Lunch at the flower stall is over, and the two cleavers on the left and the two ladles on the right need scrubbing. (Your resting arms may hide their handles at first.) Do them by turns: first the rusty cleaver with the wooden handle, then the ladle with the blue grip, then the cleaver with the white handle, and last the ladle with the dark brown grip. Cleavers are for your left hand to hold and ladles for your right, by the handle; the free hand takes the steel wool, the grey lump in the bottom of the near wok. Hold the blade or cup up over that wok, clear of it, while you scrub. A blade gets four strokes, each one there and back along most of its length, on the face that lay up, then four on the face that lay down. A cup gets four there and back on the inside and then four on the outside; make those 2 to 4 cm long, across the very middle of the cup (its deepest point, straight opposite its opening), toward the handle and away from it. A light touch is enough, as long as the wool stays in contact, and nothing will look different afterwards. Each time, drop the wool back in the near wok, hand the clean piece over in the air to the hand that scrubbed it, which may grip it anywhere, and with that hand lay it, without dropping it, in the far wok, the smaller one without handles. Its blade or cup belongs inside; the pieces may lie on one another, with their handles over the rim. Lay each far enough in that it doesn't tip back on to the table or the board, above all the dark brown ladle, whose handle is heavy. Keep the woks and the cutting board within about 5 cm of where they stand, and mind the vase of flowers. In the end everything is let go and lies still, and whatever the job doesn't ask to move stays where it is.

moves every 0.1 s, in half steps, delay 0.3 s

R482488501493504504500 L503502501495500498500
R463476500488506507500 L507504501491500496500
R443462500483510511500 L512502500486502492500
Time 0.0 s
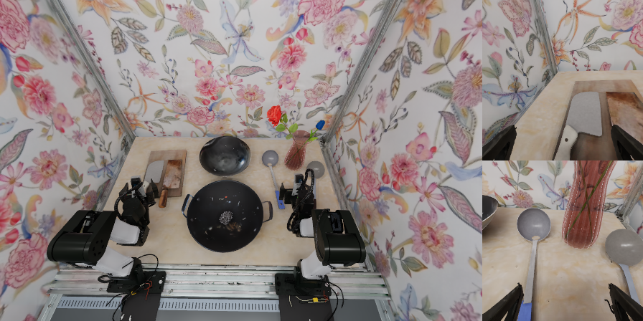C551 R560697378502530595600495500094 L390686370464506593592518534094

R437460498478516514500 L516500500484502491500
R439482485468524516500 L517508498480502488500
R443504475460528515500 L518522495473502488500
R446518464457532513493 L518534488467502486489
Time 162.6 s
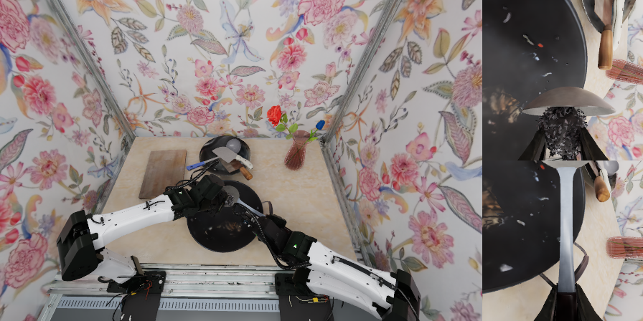C551 R525688333491564576542433561020 L485680348543576549545435560033

L505492502
hold
hold
R501496502
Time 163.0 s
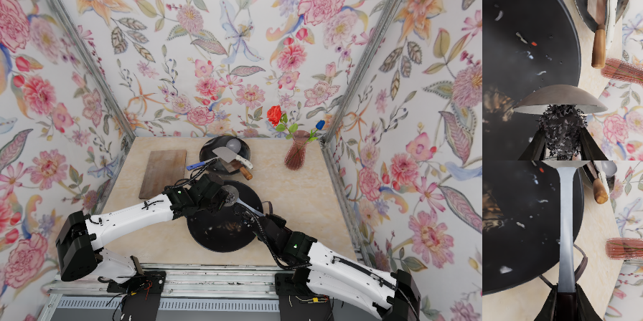C551 R525688333490563577542433561020 L486678349545574550544433560033

R501496502
R501496502
R501496502
hold
L508520510
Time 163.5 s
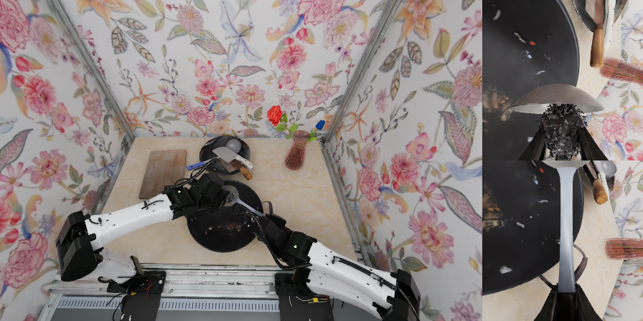C551 R525688333490563577542433561020 L486678349545574550544433560033

L516536521
L507544526497502504490
L497548527497502506490
R506500499 L475524516498500505490
R511502499500502496490 L461506508501500506490
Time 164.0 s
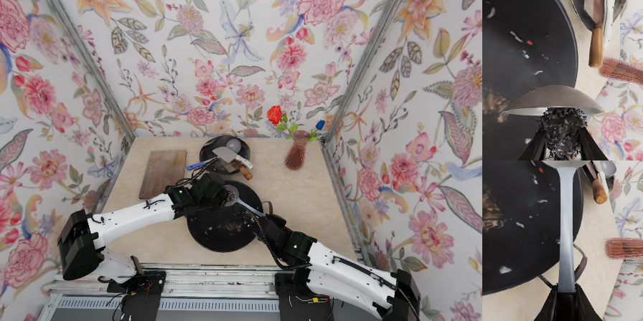C551 R525687333490563577542433561020 L488679351545573551543432560033

R512506498499502494490 L458502503501498506490
R513508495498502492490 L458496503503498505490
R501504497497500499490 L480512504502496508490
R490500499497496504490 L500532509500496509490
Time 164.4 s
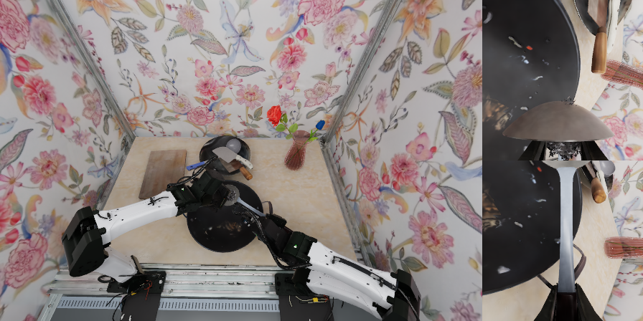C551 R525687333491563577542432560020 L487680353546574550542433561033

R486500499498494505490 L516540507500496509490
R482496501499492507490 L528542505500496509490
R481496499499492507490 L528530501501498506490
R479496500499492507490 L522520499
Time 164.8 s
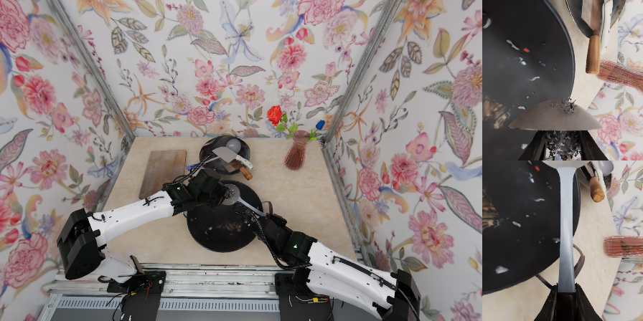C551 R526687333492562578543432559020 L486679354547573550541432560033

R487500498499494503490 L496514502503498505490
R496504497497496499490 L474512507501498506490
R502506495496498497490 L458508507500498509490
R506506494497500495490 L448504506500498509490
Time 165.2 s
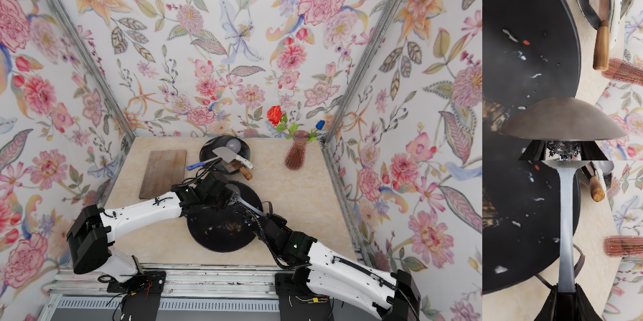C551 R526687333492563578543432559020 L490683353546574549543433560033

R506506494 L447498499500498509490
R506506494 L450498496500498509490
R495502496498496501490 L475514500500498509490
R486500499498494505490 L497532506500496509490
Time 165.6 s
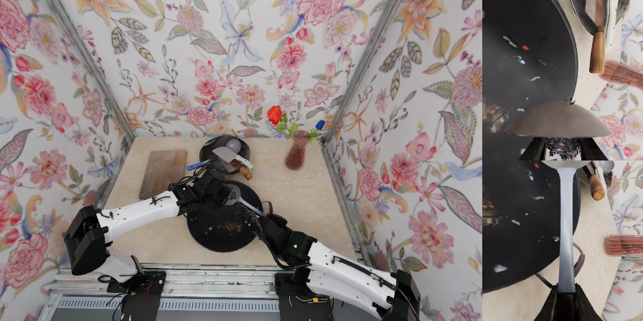C551 R526687333493563577543432559020 L488681354546573551542432560033

R481498499499492507490 L512542505500496509490
R477496499499490507490 L524544503499496507490
R477498499499490507490 L524536498499498507490
R477496499499490507490 L522526495501498506490
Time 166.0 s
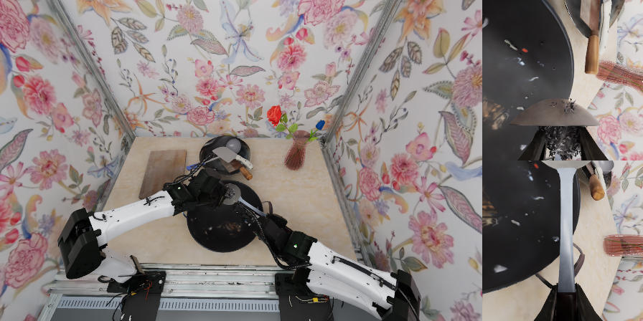C551 R526687333492563578543432559020 L486679354547572551541431560033

R487500498499494503490 L498516501501498506490
R496504497499496498490 L475512505499498507490
R502506495498498496490 L458508507500498509490
R506508494497498495490 L447504504499498510490
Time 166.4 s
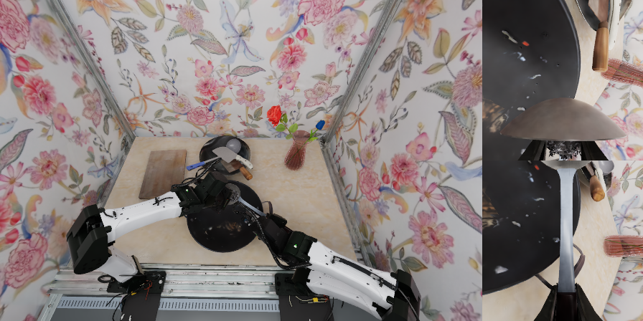C551 R526687333492563577543432559020 L490683353546573550543432560033

R506508494497498495490 L445498500500498509490
R506510494497498495490 L450498496500498509490
R495504496497496499490 L475514500500498509490
R485500497498494505490 L497532506500496509490
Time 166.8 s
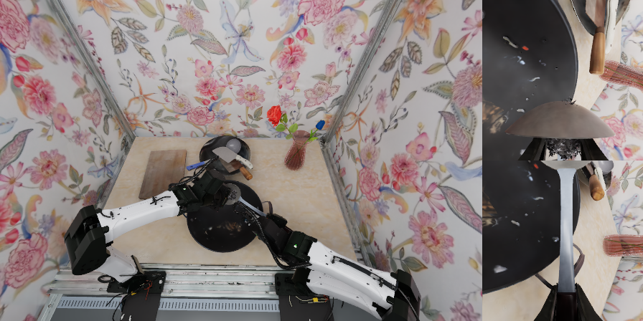C551 R526687333493563578543432559020 L488681354546573551542432560033

R481500499498492505490 L512540505500496509490
R477498499499490507490 L524542503499498507490
R477498499499490507490 L526536497499498507490
R477496499500490509490 L525524495
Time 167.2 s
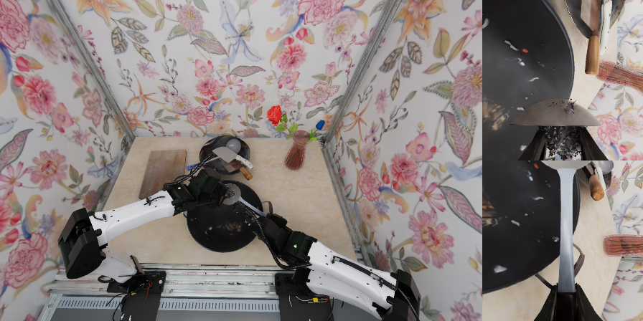C551 R526687333492563578543432559020 L487680355547572551541431560033

R487500498499494503490 L498516501501498506490
R495504496497496499490 L475514505500498509490
R502506495498498496490 L458510507500498509490
R506508494497498495490 L446506505499498510490
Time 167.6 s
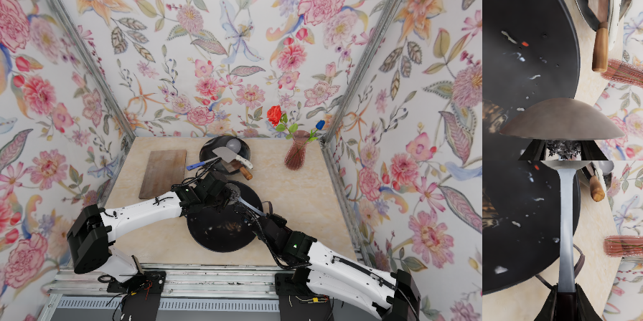C551 R526687333492563578543432559020 L490683353546573550543432560033

R506508494 L445498500500498509490
R506508494497498495490 L449496494500498509490
R495504496497496499490 L475514500500498509490
R485502497498494505490 L497532506499498507490
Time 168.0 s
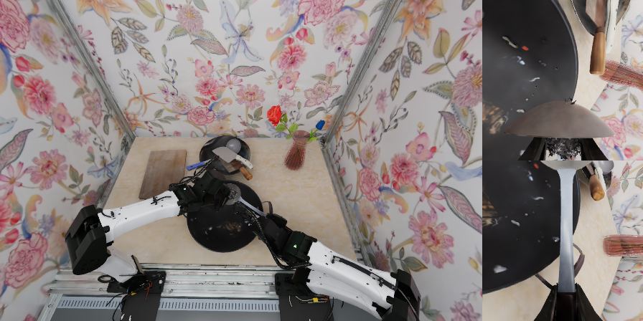C551 R526687333493563578543432559020 L487680355546573551541432560033

R481500499498492505490 L512542505498498508490
R478498498499492507490 L524544503499498507490
R478498498499490507490 L527538494499498507490
R477498499499490507490 L524526494501498506490
